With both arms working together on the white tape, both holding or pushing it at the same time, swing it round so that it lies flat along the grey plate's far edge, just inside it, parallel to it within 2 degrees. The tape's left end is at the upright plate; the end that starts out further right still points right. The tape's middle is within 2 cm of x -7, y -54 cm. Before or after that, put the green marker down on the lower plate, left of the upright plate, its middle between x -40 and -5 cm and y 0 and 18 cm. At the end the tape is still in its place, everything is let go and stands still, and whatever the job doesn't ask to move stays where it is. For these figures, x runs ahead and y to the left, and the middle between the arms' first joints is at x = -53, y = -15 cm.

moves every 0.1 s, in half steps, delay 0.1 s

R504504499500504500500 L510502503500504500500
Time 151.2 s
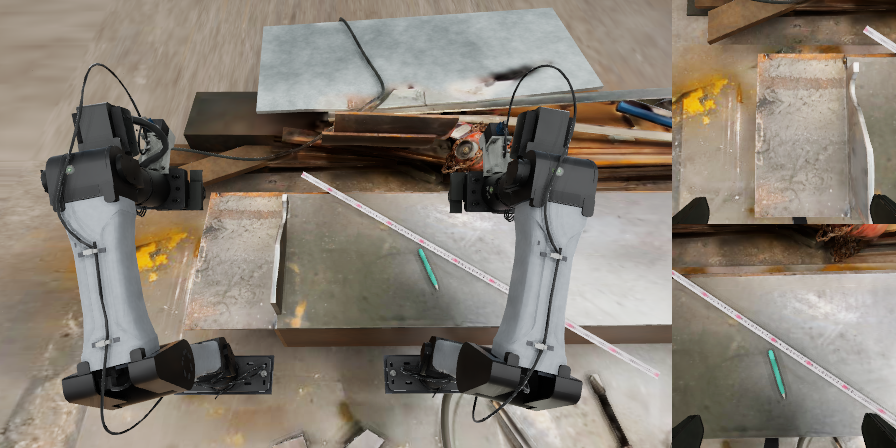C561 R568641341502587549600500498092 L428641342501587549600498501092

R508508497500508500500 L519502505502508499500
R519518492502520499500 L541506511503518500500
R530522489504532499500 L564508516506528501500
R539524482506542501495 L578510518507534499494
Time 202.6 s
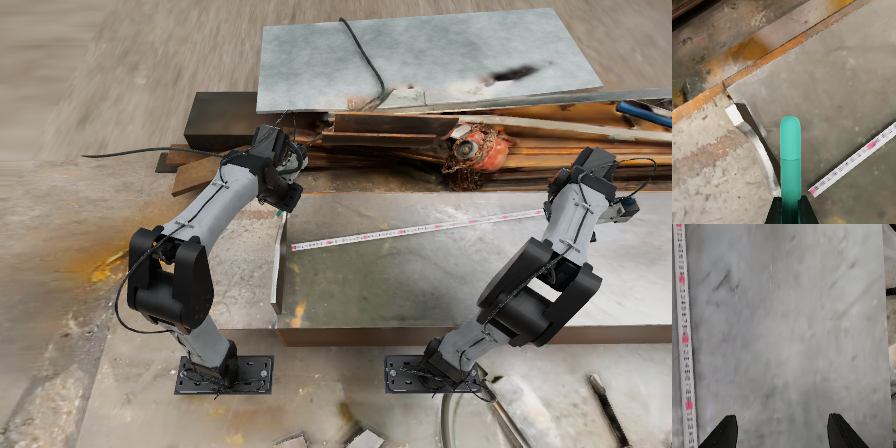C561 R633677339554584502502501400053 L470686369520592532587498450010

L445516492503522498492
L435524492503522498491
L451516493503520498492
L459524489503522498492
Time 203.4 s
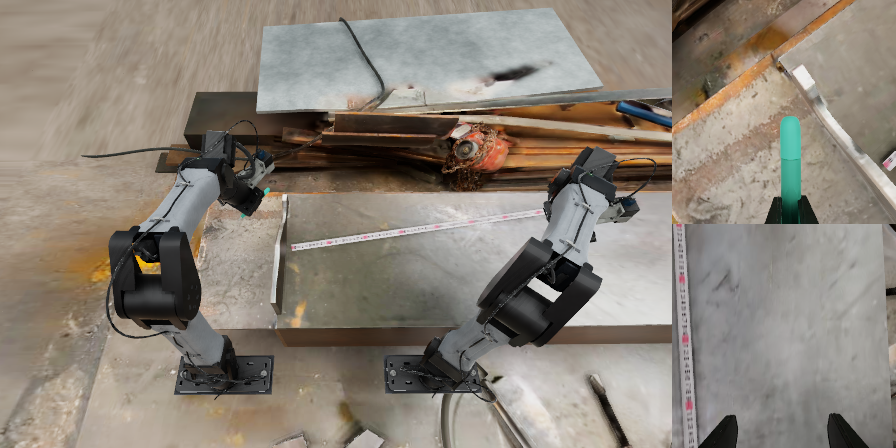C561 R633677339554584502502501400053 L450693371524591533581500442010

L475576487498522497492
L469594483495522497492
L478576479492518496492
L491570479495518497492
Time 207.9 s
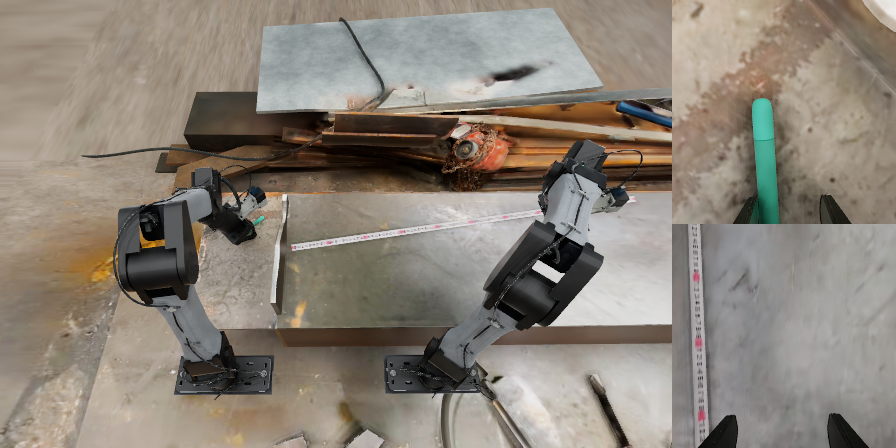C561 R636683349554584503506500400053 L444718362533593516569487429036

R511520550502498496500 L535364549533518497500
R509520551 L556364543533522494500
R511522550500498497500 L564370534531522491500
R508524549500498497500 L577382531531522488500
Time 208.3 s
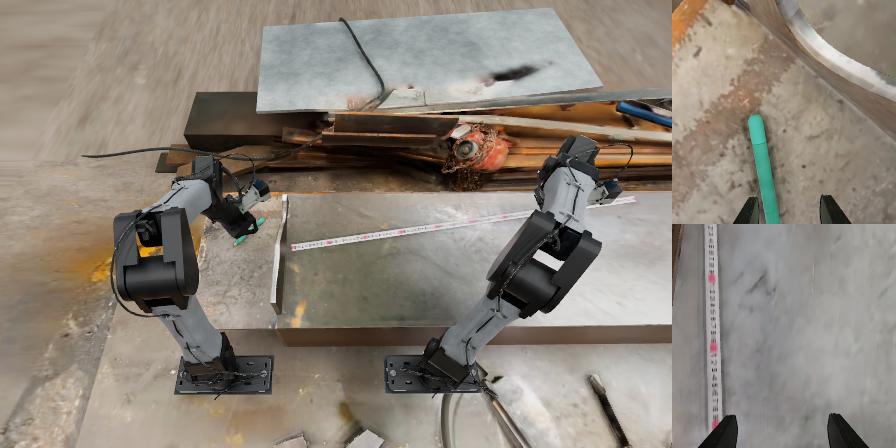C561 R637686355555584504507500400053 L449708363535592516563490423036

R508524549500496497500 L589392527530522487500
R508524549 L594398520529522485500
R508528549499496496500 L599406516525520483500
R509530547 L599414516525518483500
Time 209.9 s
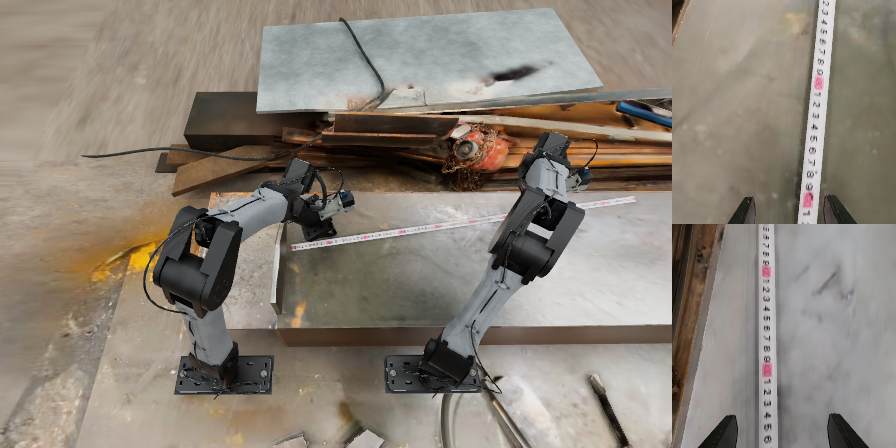C561 R642702374557582507512500401053 L503707359554584512526498403040

R498520517 L556482497503510485500
R498522517 L558484496503510485500
R498522517 L553480497505510484500
R498518517497496500500 L548474500505508484500
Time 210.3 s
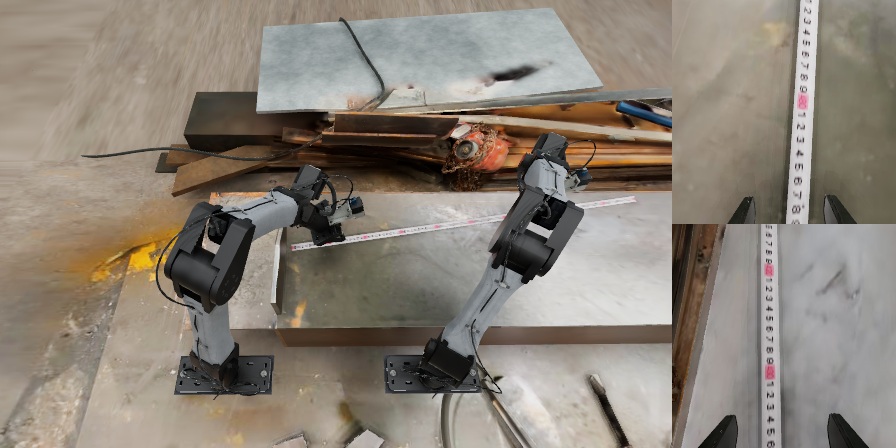C561 R642704375557582507512499401053 L508710359556582511522498403040

R498514517 L542472498503508485500
R498514517 L539474498502508486500
R499516518 L540474499503508488500
R499520518 L540472502505508486500
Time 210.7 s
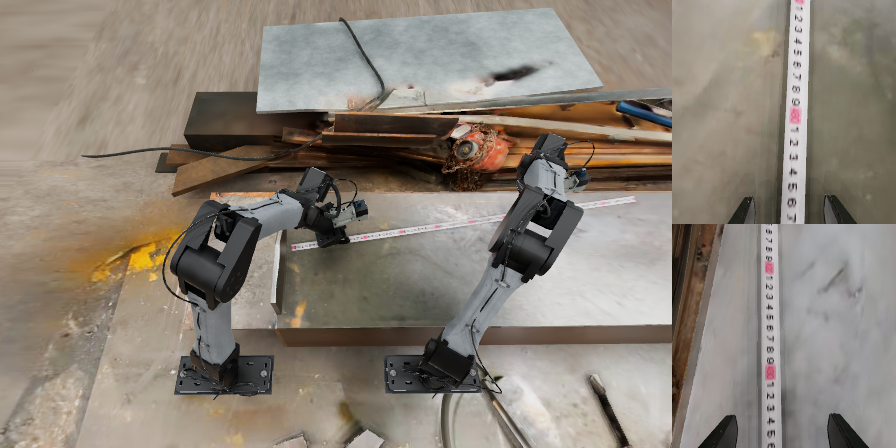C561 R642705375557582506512499401053 L510713358556582509520496402040

R499520518498496497500 L542470505506508485500
R498518517 L536464507506506485500
R495516514 L532460505505504486500
R496514511 L531456507505504486500
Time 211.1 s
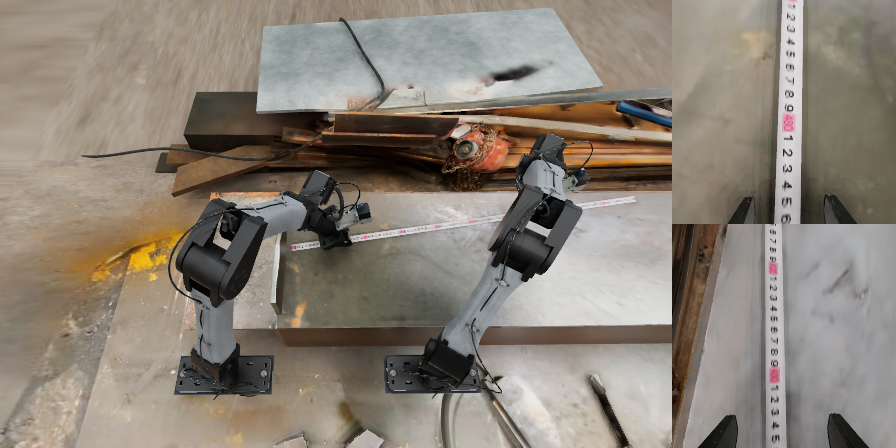C561 R642705376557582507513500401053 L512714357557582508519496402040

R497514510 L529456508506504485500
R497516510 L529456508506504485500
R497512510 L529456508505504486500
R498504507 L525460506506504488500
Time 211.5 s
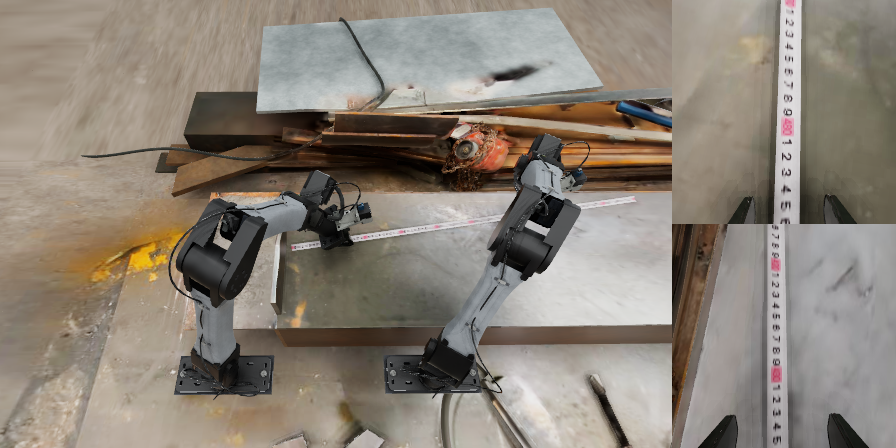C561 R641708377557582506514498401053 L513714357558581507518495402040

R501498504 L521462511507502489500
R502496503 L514468512507500492500
L509472511506500495500
L505476509506500498500
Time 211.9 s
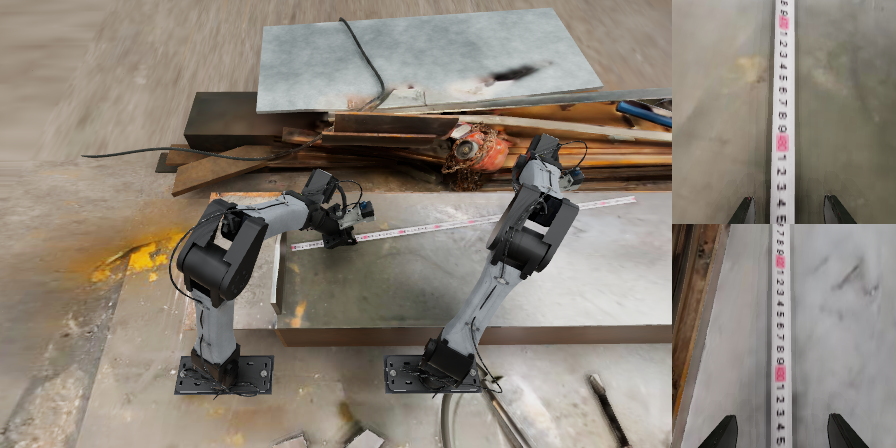C561 R641707377558581507514498401053 L515711357561579507517495402040

L502482506
L500490503
hold
L497502500
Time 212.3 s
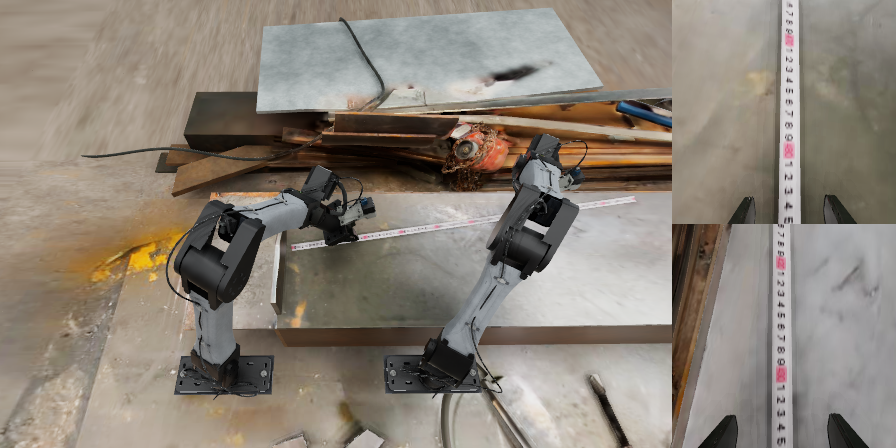C561 R641707377558581507514498401053 L516709358562578509517497401040

L497504500
L497504500
hold
L497504500
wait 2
R503504500 L501506502
R503510500 L504512502
R507522499 L510522503
R510534500 L515534503
R506530495 L512534503
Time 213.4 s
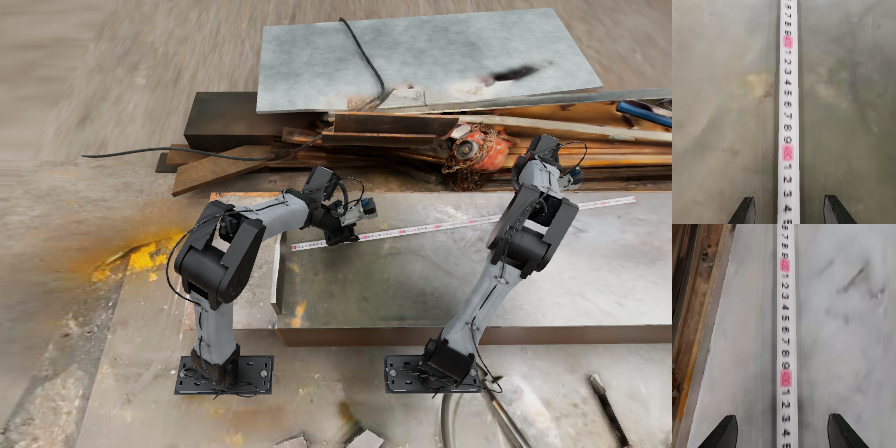C561 R642709379559581508514500401053 L517708359563577510516500401040

R505532491 L507548499494498502500
R505530491 L504554502492498503500
R504532489 L502558499492498503500
R502532486 L502552496492498503500
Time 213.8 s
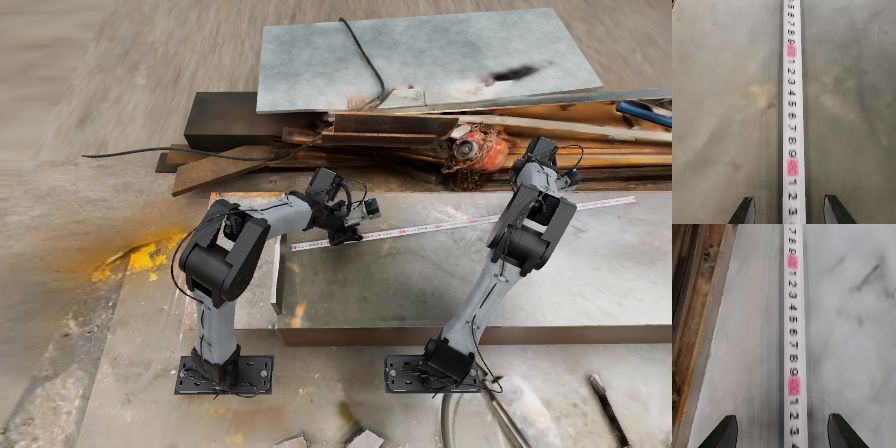C561 R643712380559580509515500401053 L519711359563577510516500401040

R499534483495500504500 L499548496494498505500
R498536481494500505500 L497552492492498506500
R496538478492500506500 L495556494492498506500
R494538479492500506500 L494554492491498505500
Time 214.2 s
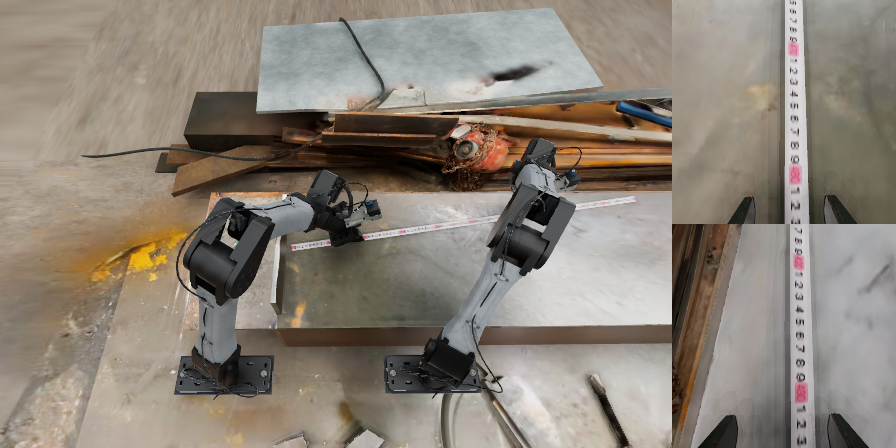C561 R643713381560580510515501401053 L520713360563577511516501401040

R494534479494500505500 L493552491491498505500
R494532479494500505500 L493548491491498505500
R494530479494500505500 L491548489491498505500
R494528479494500505488 L490546487491498505493
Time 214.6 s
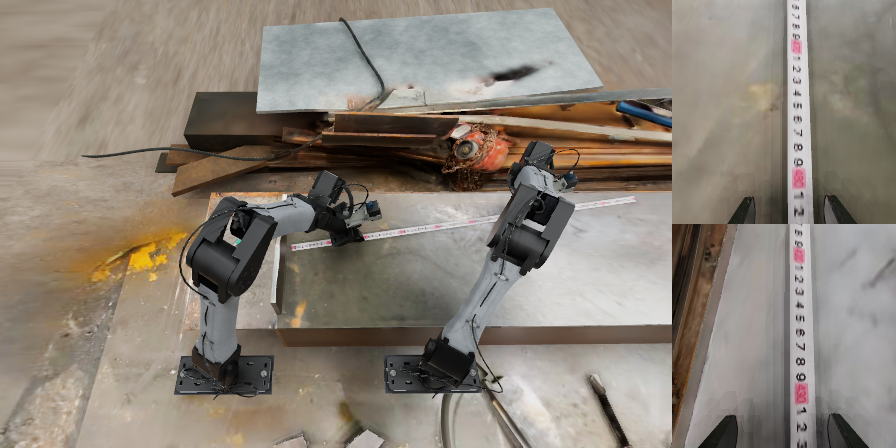C561 R643715381560580510515501401053 L520714360564576511516501401040

R494526479492500506488 L490546487491498505493
R496526478492500506494 L489546486489498506500
R496524478494500505500 L490546485489498506500
R494522479494500505500 L490540485491498505500
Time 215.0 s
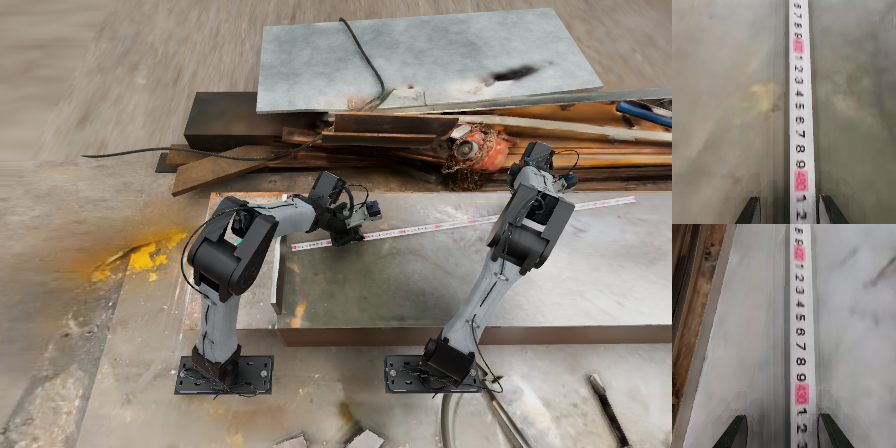C561 R643716380559580509515500401042 L520716360563577510517500401034

R495518484495500506500 L491526489495500504500
R500508490498500504465 L494516492497500502476
R499508493500500503465 L494516492495500504476
R499506493500500503486 L494514492495500504489
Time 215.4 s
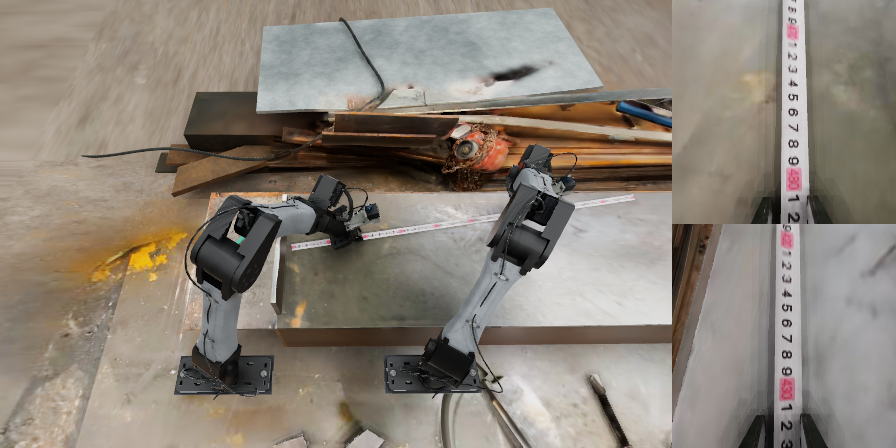C561 R643717379559581508515499401015 L520717360563577510517499401015

R498508491497500502493 L494514492495500504495
R498508491497500502493 L494514492495500504495
R498506494497500502493 L494514492495500504495
R498506494 L494514492497500502504
R498506494 L495512494
R499506496 L495514494
R499506496 L494512492
R499506496 L495512494
R499504496 L495512494
R499504496 L495512494
R499504496 L495512494
R499504496 L495512494
R499504496 L495512494
R499504496 L495512494
R500504497 L495512494
R500504497 L495512494
R500496497 L495502494
R500488497 L494494495
R500484500 L496490501
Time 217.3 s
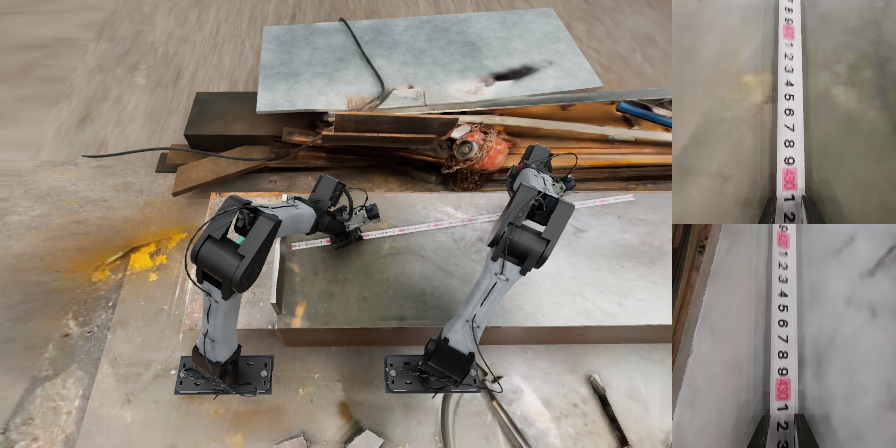C561 R643717379559581508515499401015 L520717360563577510516499401015

R501484504 L496486508
R501482514503502500490 L496484524500502503500
R502482522504504499490 L495482539
R505480532509506498490 L498480560507506499500
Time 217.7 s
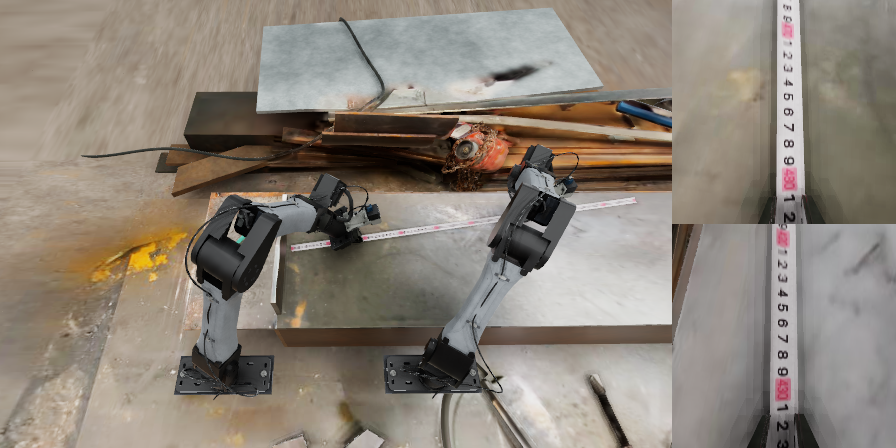C561 R643717376557582503514494401015 L520717358562578504514494401015

R504480545510508497490 L501478576512506499500
R502480552513508497490 L498478588513508497500
R500480556513510497490 L495478595514508499500
R497480555515510496490 L494478599516508498500
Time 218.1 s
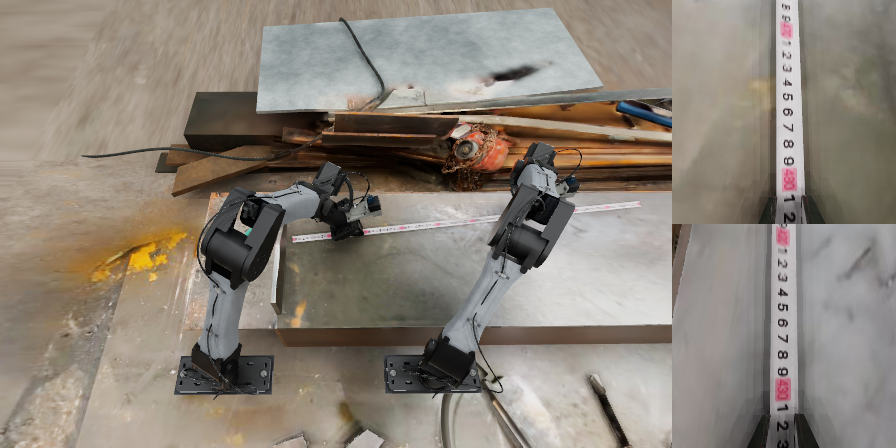C561 R645717377557582499509492401015 L521717365563578498509490401015

R499480557513512495490 L492478600517508499500
R495480549513508495490 L489480580517506499500
R494482551515506493490 L489480577519504498500
R493482549513506495490 L488482575517504499500
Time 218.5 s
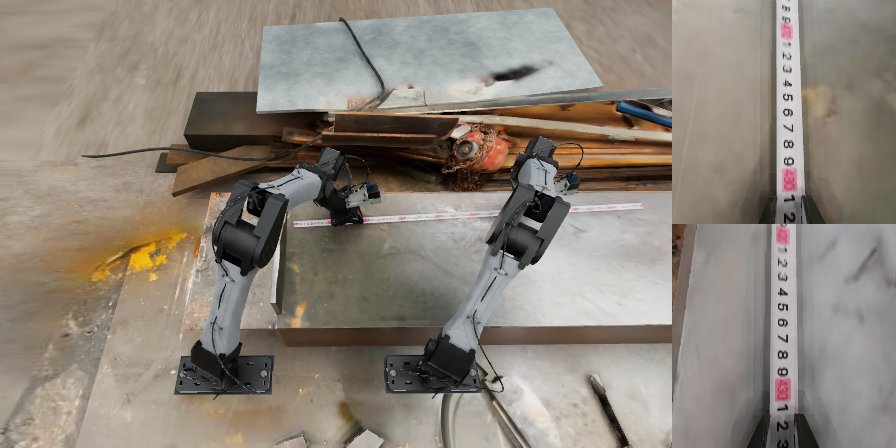C561 R645717380556583497504493400015 L521717373563577495504490401015

R491482547513506495490 L489482574517504499500
R491482547512506493490 L489484570518504501500
R490484546512504493490 L486486564518502501500
R490484546512504493490 L487486561518502501500
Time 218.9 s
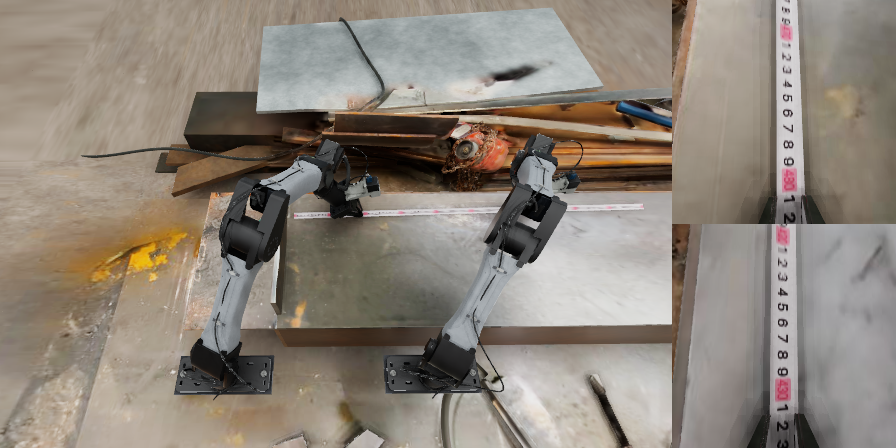C561 R645717381556582495502493400015 L521717379564577493502490401015

R489484541511504494490 L486488557517502502500
R489486541511504494490 L485490555517502502500
R488486543512504493490 L483494554517502502500
R488486540512502493490 L484494548517500502500
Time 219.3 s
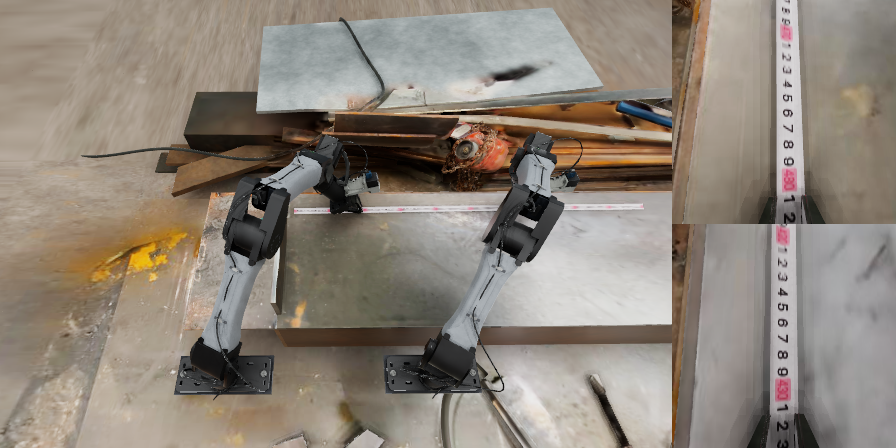C561 R645717383556583495500493400015 L521717382564576492500489401015

R488490537511502494490 L485498542517500502500
R487492535511502494490 L484500538517498502500
R487492535511502494490 L484500538517498502500
R487492535511502494490 L484502538515498503500
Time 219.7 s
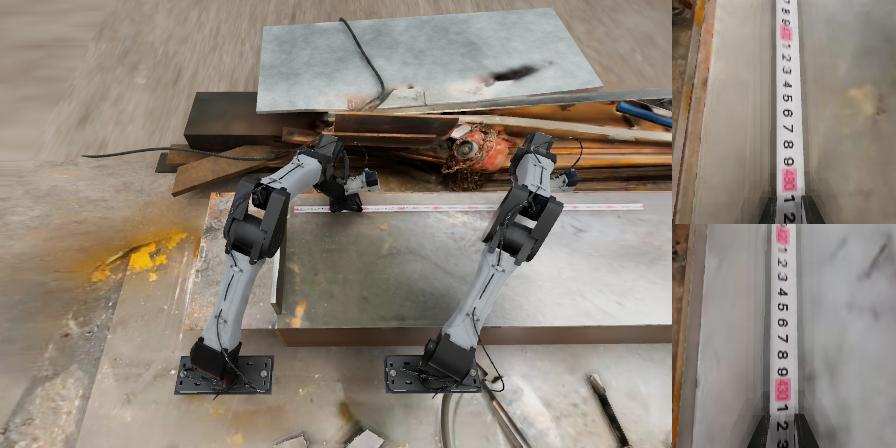C561 R645717383556583495500494400015 L521717382564576492500490401015

R487492535511502494490 L484502535515500503500
R487494535511502494490 L484500535515500503500
R487492535511502494490 L484500535515498503500
R489492531511502494490 L484500535515498503500
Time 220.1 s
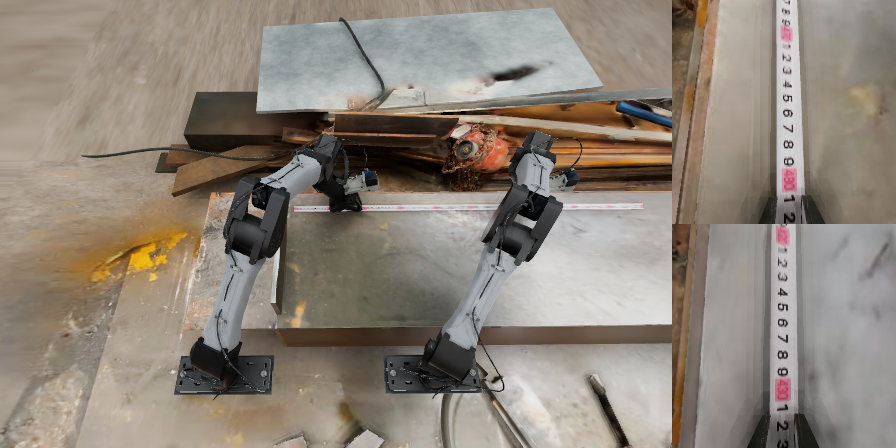C561 R645717384556582495500494400015 L520717383565576493500491400015

R491494525509502495490 L485500532514500505500
R495494516506502495490 L490500526511500504500
R501494507 L495500516508500504500
R504494502 L500500510505500503500
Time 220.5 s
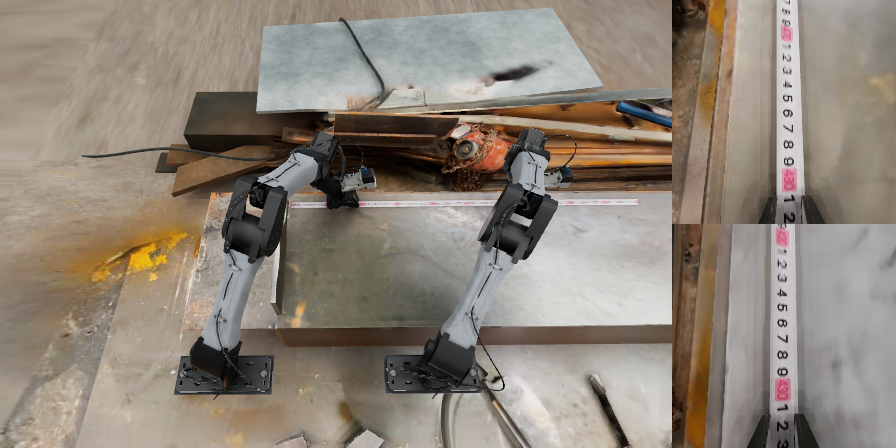C561 R643717387557582498500497400015 L519717386564576496500495400015

R504494499 L501500507
R504494499 L499500508
R504494499 L498500507
R505494496 L499500506
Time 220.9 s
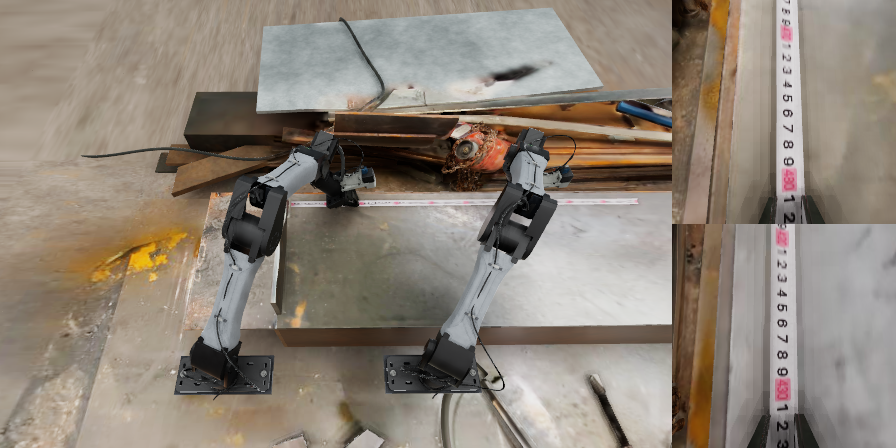C561 R643717387558582498500498400015 L519717387564577497500496400015

R505494496 L498500504
R505494496 L498500504
R505494496
R505494496
R505496496
R505494496499500498514 L498500501501498502514
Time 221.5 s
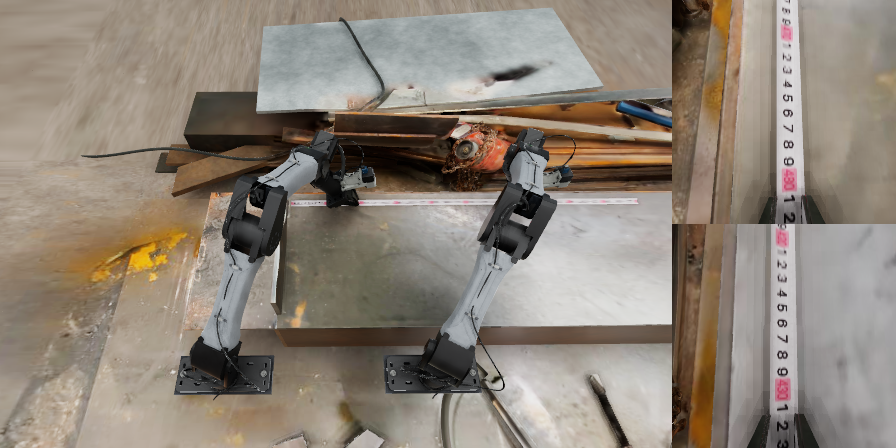C561 R643717387558582498499498400015 L518717387564577497500496400015

R505494496 L498498501500498500506
R503494498500500500514 L497498500500498500513
R500494500 L499496498499500498509
R500494500500498503516 L501496494497500500518
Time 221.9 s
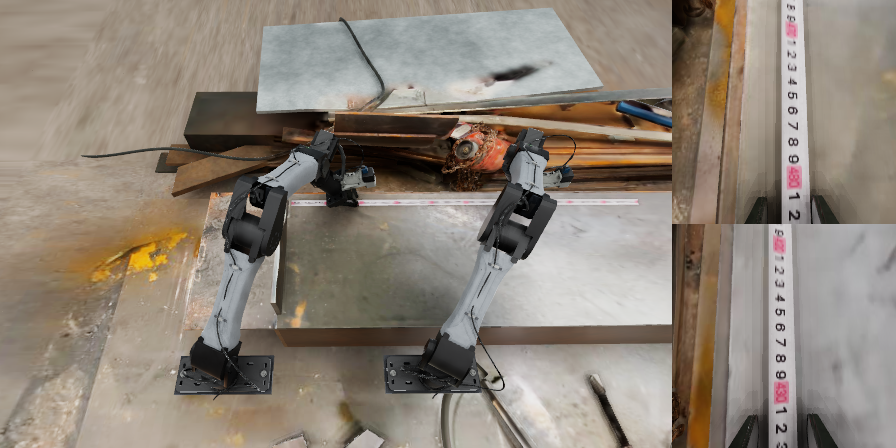C561 R644716387559581497498498400031 L518717388563578499500498400032

R498494501500498503514 L502494493499500498513
R498492501500498503507 L502494493498500497506
R500492503 L502494493
R501492504 L504494492
